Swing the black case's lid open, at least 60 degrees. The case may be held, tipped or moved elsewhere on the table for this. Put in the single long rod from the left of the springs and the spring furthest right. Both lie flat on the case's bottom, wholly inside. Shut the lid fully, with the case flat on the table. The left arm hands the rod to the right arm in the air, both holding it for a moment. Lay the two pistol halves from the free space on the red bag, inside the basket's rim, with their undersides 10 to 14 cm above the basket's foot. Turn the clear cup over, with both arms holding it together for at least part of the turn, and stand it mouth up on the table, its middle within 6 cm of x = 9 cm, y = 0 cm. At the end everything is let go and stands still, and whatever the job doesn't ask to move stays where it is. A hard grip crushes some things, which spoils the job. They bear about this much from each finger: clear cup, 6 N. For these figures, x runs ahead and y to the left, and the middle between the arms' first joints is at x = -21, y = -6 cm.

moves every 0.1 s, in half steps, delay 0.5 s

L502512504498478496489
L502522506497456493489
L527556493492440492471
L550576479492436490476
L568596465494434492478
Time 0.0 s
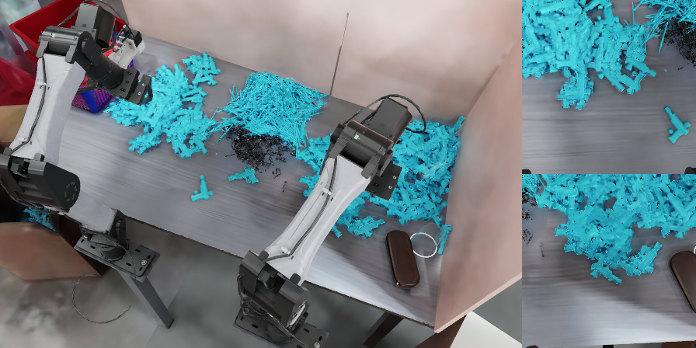C556 R550677367518589542590503457092 L427675426516589542592503460092

L569598467501428493489
L574600469512426493494
L577600472518426492500
L581606471525432492500
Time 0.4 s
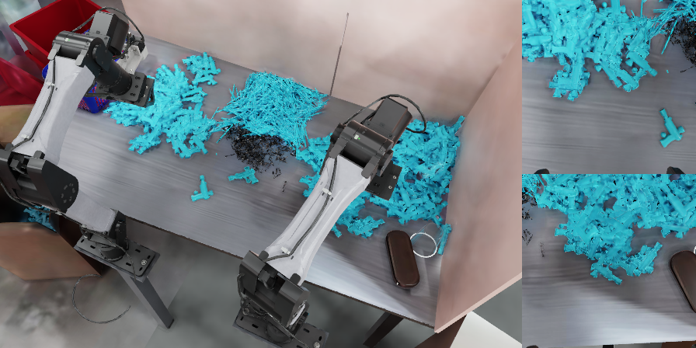C556 R550677367518589542590503457092 L431683425510592537597499474065

L584612472529436492500
L573618467527450497500
L561616464526462500500
L538588476522472502500
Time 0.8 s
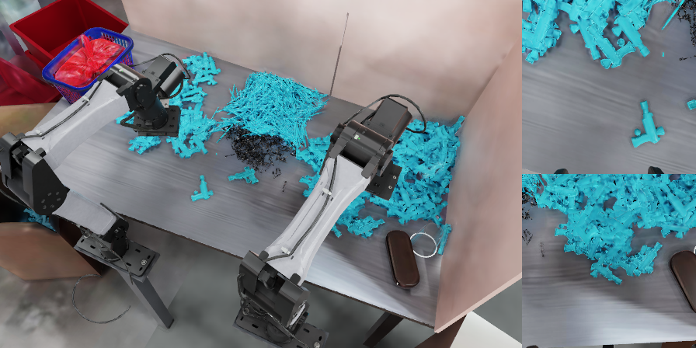C556 R550677367518589542590503457092 L445703416500595532600500498049

L522562484520480502500
L506526500518486501500
L496508506514490503500
L489498509510492504500
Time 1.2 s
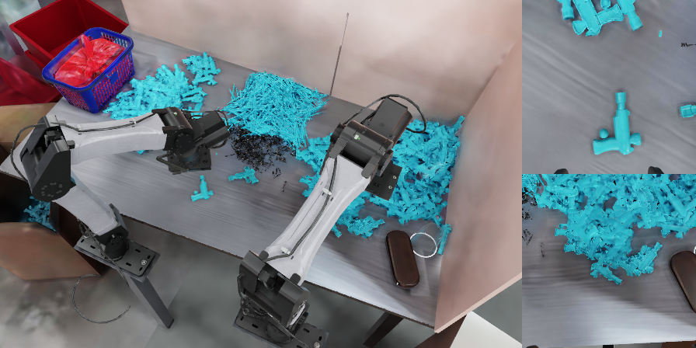C556 R550677367518589542590503457092 L459727405490592537598503519049

L486498508509496507500
L485500506508496508500
L484500504508498508500
L486500502506498508500
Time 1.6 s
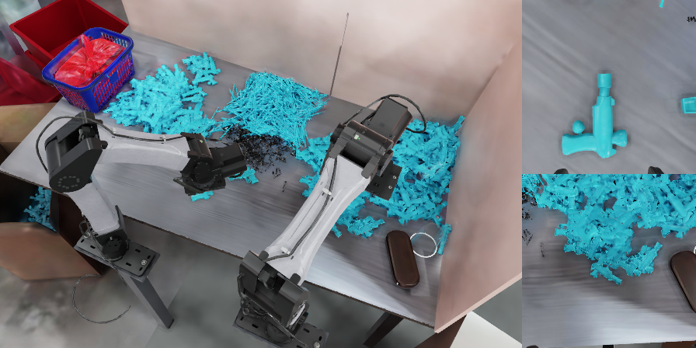C556 R550677367518589542590503457092 L464734402489591541597501525049

L487502501503500507500
L489502500500500506500
L490500498
L492500497
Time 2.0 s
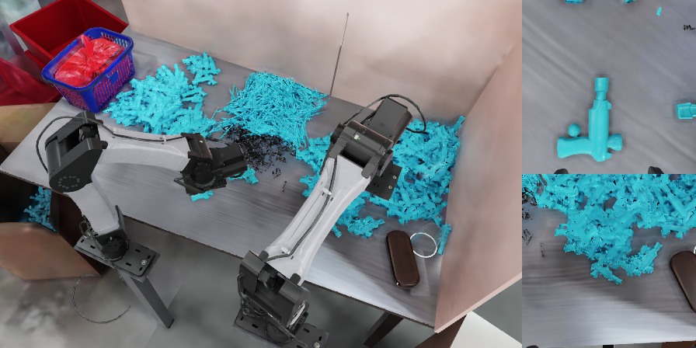C556 R550677367518589542590503457092 L464734403489589543596499527049

L492502497
L494502496
L497500497
hold
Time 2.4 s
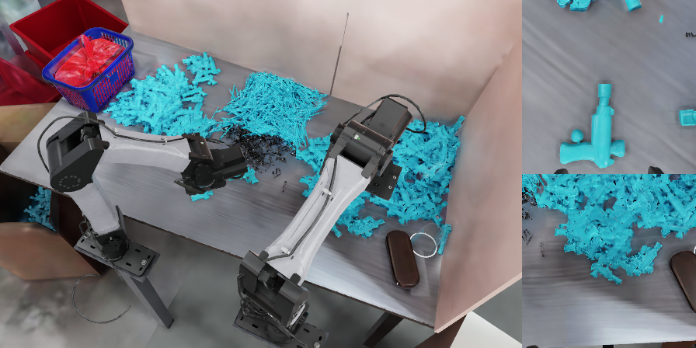C556 R550677367518589542590503457092 L463734404487588545596500527049

hold
hold
hold
L512508514500504496500
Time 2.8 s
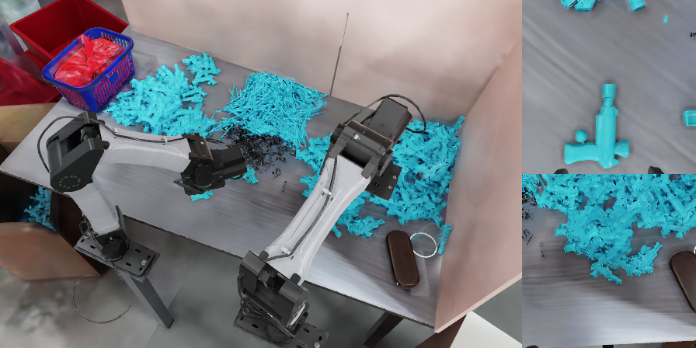C556 R550677367518589542590503457092 L462734403486588545596501527049

L520514528503510492500
L511530543503506492500
L499542555503502492500
L498546546502500495500
L503542533502502495500
L518532523501506493500
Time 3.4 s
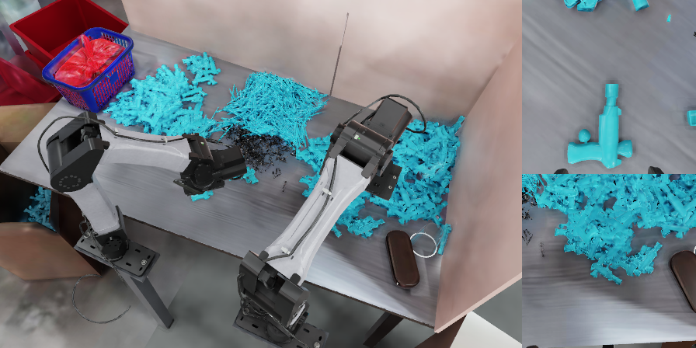C556 R550677367518589542590503457092 L462735404486588545596502527049

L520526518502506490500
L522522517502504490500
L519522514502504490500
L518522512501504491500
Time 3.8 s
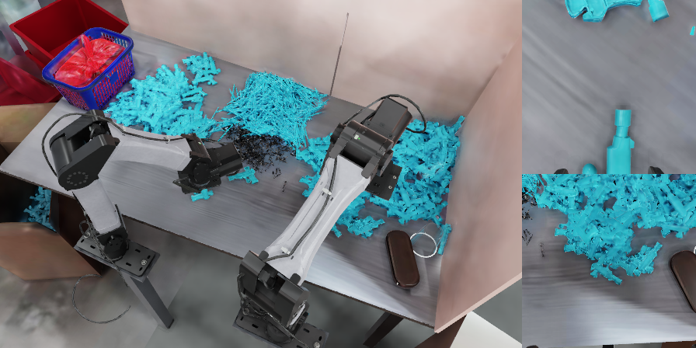C556 R550677367518589542590503457092 L458742409483588544596504529049

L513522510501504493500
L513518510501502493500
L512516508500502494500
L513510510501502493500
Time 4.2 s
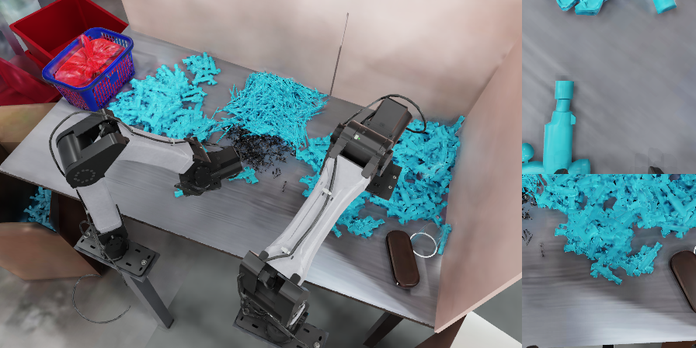C556 R550677367518589542590503457092 L459746410483588544596504528049

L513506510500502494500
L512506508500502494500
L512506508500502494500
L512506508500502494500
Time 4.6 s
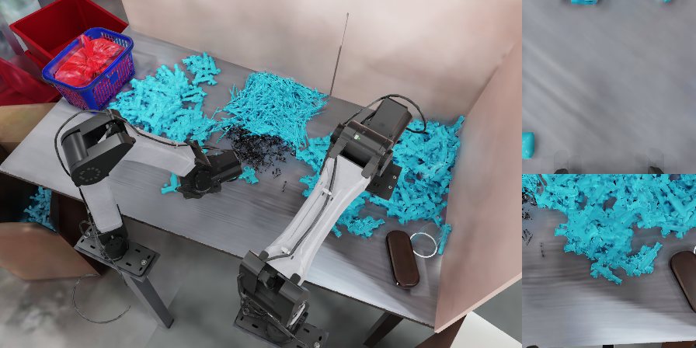C556 R550677367518589542590503457092 L458749410483588544596505527049

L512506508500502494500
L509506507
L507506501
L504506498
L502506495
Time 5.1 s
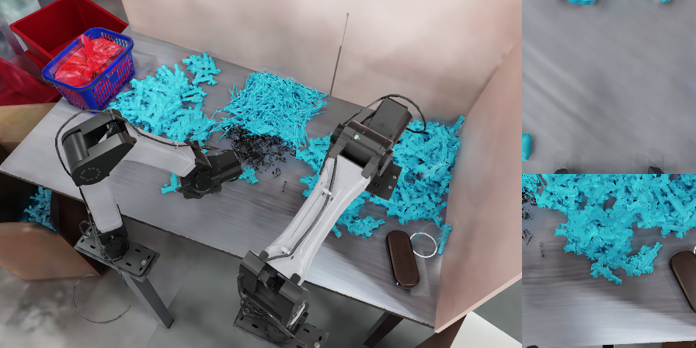C556 R550677367518589542590503457092 L458750410484588545596504527049

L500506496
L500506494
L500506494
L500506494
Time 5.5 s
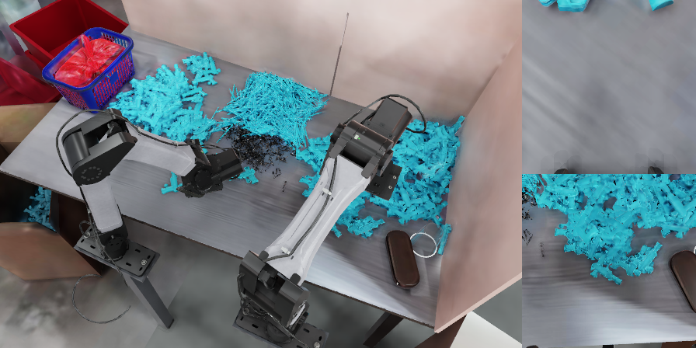C556 R550677367518589542590503457092 L460750411485588546596502527048

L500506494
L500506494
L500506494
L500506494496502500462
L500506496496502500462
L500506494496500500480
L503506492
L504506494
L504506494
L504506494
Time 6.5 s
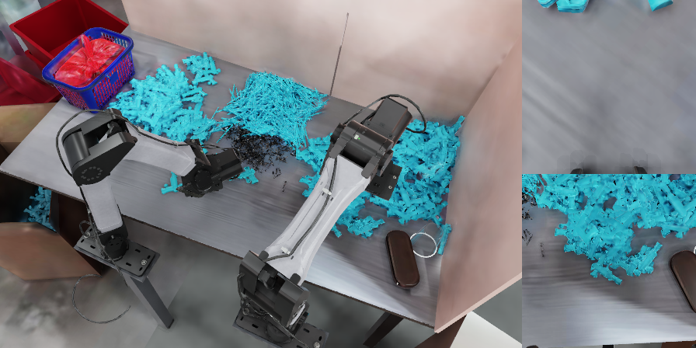C556 R550677367518589542590503457092 L459750411485588546596503526012

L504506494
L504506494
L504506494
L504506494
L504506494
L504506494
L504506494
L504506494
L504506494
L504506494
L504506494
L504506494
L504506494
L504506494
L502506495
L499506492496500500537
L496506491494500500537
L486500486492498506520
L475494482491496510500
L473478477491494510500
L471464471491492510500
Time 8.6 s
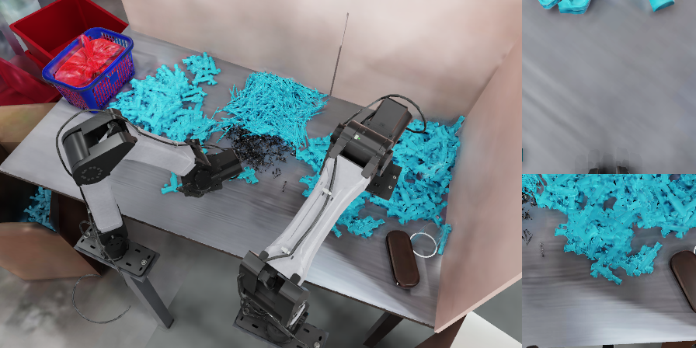C556 R550677367518589542590503457092 L460750412487587547597501526028

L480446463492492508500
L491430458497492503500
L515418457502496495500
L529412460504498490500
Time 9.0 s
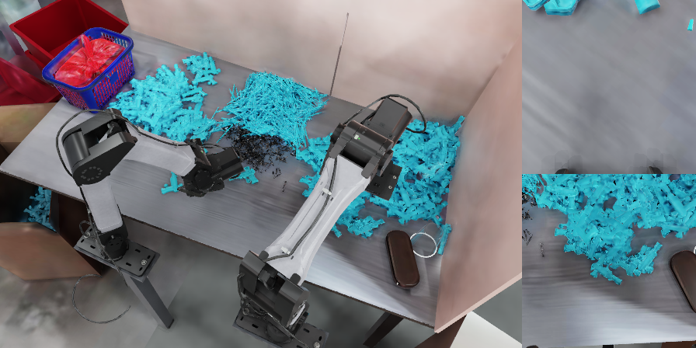C556 R550677367518589542590503457092 L460750412486588546597501526047

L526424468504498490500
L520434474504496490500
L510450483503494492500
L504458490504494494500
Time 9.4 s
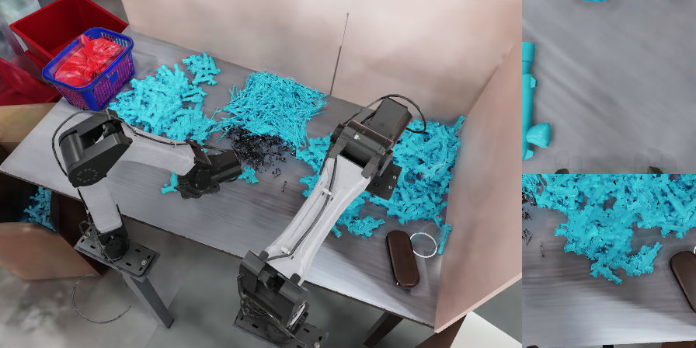C556 R550677367518589542590503457092 L457747407481589542596508526048

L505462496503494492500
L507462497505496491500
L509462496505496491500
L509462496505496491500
